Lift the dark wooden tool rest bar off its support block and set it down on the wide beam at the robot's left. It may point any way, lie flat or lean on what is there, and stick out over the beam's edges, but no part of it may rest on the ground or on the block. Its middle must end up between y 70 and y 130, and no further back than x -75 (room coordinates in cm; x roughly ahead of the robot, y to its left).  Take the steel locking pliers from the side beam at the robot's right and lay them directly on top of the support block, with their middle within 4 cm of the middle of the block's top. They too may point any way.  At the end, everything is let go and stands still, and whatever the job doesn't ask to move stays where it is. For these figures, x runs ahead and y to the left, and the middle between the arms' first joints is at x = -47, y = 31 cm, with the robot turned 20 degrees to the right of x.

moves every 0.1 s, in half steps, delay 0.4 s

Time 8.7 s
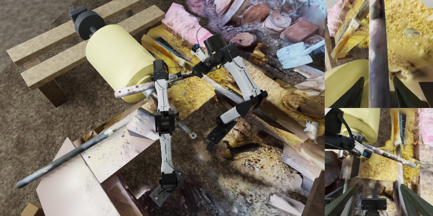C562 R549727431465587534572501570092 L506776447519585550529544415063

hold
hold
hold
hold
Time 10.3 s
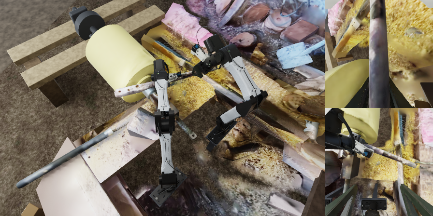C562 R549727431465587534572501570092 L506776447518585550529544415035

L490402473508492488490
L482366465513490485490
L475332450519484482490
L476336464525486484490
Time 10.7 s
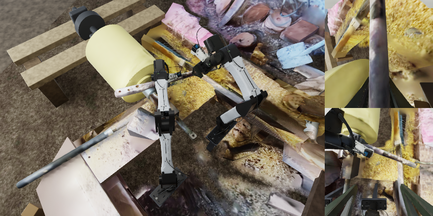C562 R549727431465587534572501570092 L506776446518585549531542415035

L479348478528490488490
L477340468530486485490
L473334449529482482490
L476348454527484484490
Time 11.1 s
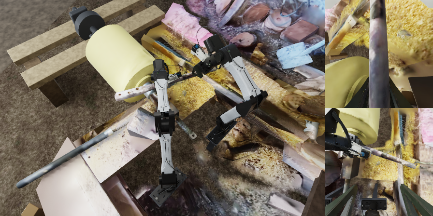C562 R549727431465587534572501570092 L505771441518587546537537415035

L482358471528490488490
L480350463530486485490
L489376466526490486490
L491386469524494487490
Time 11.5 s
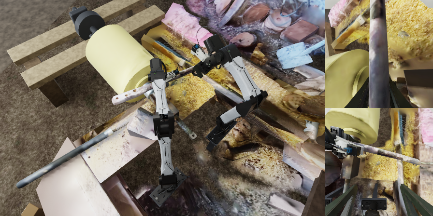C562 R549727431465587534572501570092 L501761436517585550545538420035

L496392480525498491490
L501404485523500491490
L503408485523502493490
L503408485523502493490
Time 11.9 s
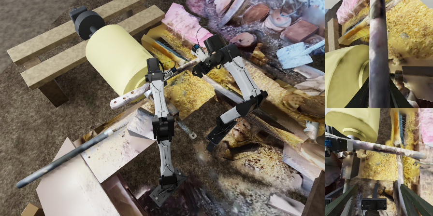C562 R549727431465587534572501570092 L498754433516583554551540424035

L503408485523502493490
L503406485523502493490
L501406485523502493490
L503406485523502493490
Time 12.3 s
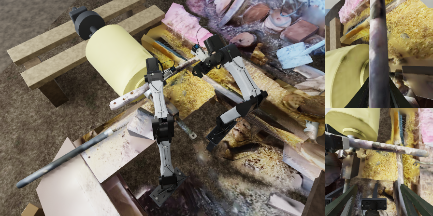C562 R549727431465587534572501570092 L498754433516583554552539424035

L490396461525496491490
L478388435527490490490
L475384432527490490490
L469374425530486489490
L471378422532486487490
L470390410528484486490
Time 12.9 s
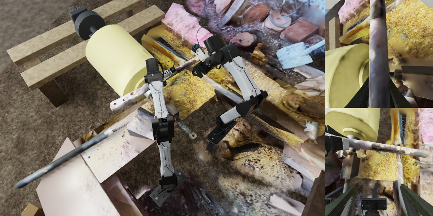C562 R549727431465587534572501570092 L497754430516583554554538425035

L479402429526488488490
L479404431526488488490
L480410425526488488490
L475412411524486489490
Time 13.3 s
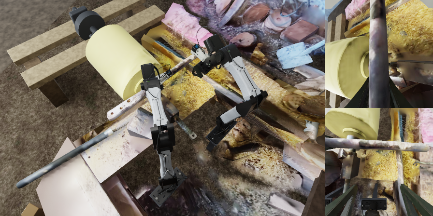C562 R549727431465587534572501570092 L491747419513580559562540432035

L481410428525490491490
L481410430527490492490
L481420422525488491490
L477426411525486491490
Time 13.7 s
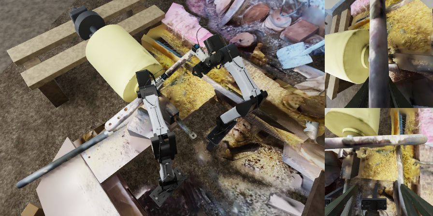C562 R549727431465587534572501570092 L485743409510578562569539439035

L482428428525490493490
L484430428523490493490
L486436423523490493490
L481440412521488493490
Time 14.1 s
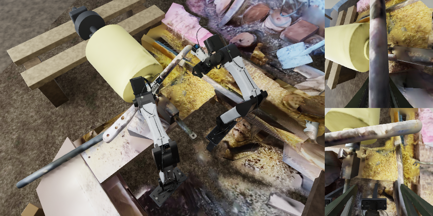C562 R549727431465587534572501570092 L480739399506576565575539447035

L490444426519490494490
L491446428520490496490
L490452424520490496490
L483456410520488496490
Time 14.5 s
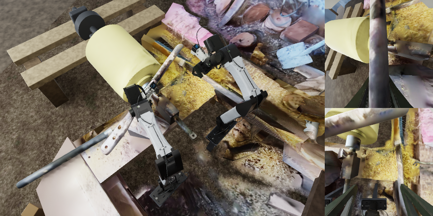C562 R549727431465587534572501570092 L473735388501574568581539456035

L491454428520492498490
L494456432518494500490
L495460429518496500490
L488466417516492501490
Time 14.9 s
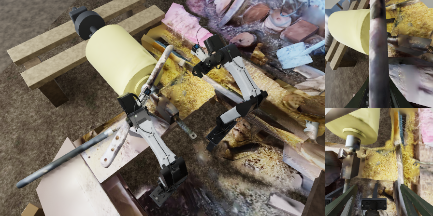C562 R549727431465587534572501570092 L467734377496573568586537465035

L494464436517496503490
L497464439517496504490
L495468438519496504490
L488470425517490504490
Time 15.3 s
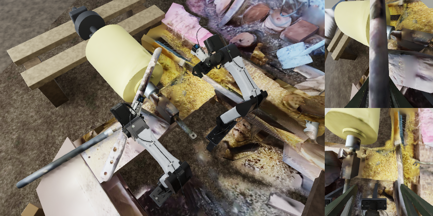C562 R549727431465587534572501570092 L461733365490572568590536475035

L496468444517496504490
L497470447518496506490
L493474446518494506490
L484476434518488506490
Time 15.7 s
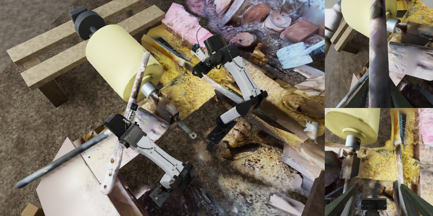C562 R549727431465587534572501570092 L455732354484572567593535485035

L496474452515492505490
L495476456516490507490
L488478453516488507490
L477480441516482507490
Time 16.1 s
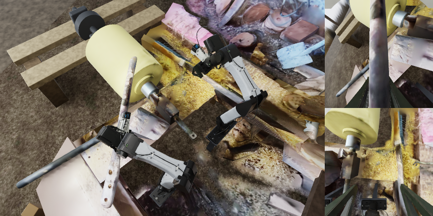C562 R549727431465587534572501570092 L448733343477572566594534496035

L490478461514490507490
L487484466514488507490
L479488461514484507490
L470492453513480505490
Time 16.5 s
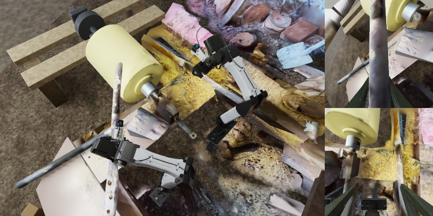C562 R549727431465587534572501570092 L442733332468572562594534509035

L462494449513474505490
L457498450511470504490
L464498457511472502490
L461500453511468502490
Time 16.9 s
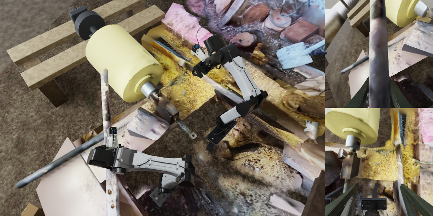C562 R549727431465587534572501570092 L437734324460571558592535520035

L457502450511464502490
L464500459511470502490
L464504455508466500490
L457504450507462503490
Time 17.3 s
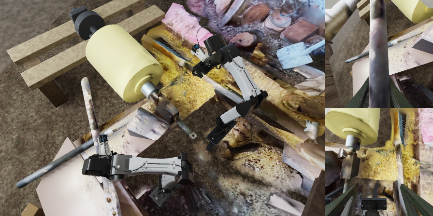C562 R549727431465587534572501570092 L429736315451571551587535535035

L465498460507468505490
L463502453507464503490
L458504448507460503490
L464498455507466505490
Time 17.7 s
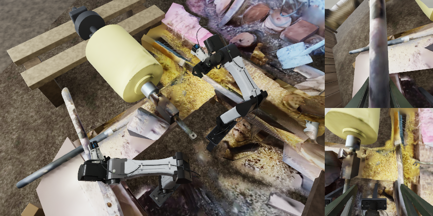C562 R549727431465587534572501570092 L420739308443571541579534550035

L462504449507462503490
L455502444505460505490
L461498453506466507490
L462502447503462505490
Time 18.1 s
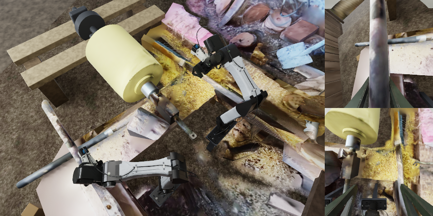C562 R549727431465587534572501570092 L413742301438573530570533564035

L455500442502458508490
L458494448502464510490
L457502444502460508490
L452498439500458510490
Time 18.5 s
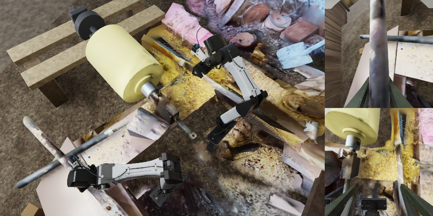C562 R549727431465587534572501570092 L406747294436575519559531575035

L453490443501460512490
L454496440500460510490
L448492438499460515490
L442486439497460517490
